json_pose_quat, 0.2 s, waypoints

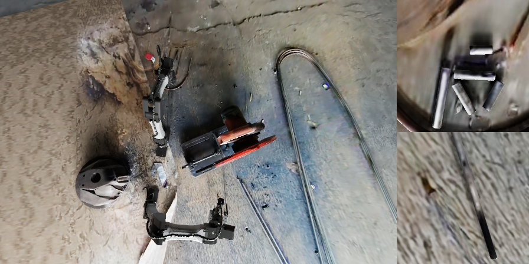R 450 -145 149, 27 31 -91, 96 -9 26, 31. L -29 672 117, -17 39 -90, 91 42 1, 21. Camera 273 96 1194, -3 20 -98, 99 16 0
{"right": {"position": [0.450, -0.145, 0.149], "rotation": [0.020, -0.709, -0.673, -0.212], "gripper": 0.031}, "left": {"position": [-0.029, 0.672, 0.117], "rotation": [0.183, -0.523, -0.823, -0.123], "gripper": 0.021}}

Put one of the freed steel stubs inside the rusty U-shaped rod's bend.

{"right": {"gripper": 0.032}, "left": {"position": [-0.073, 0.717, 0.086], "rotation": [0.173, -0.462, -0.864, -0.096], "gripper": 0.000}}
